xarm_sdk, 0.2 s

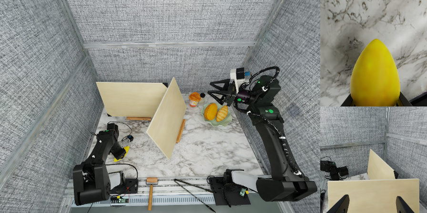R 289 -158 489, 40 91 -1, 91 -40 -3, 62. L 169 329 57, 0 -2 -100, -71 -70 2, 45. Camera -138 72 883, 64 0 -77, -2 -100 -1
right.set_servo_cartesian([289.1, -157.6, 489.3, -100.1, -88.3, -13.7])
right.set_gripper_position(557)
left.set_servo_cartesian([169.2, 329.0, 57.3, 178.9, -0.8, -45.4])
left.set_gripper_position(407)

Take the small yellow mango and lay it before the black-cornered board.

left.set_servo_cartesian([165.9, 332.7, 36.1, 178.9, 0.1, -45.4])
left.set_gripper_position(370)
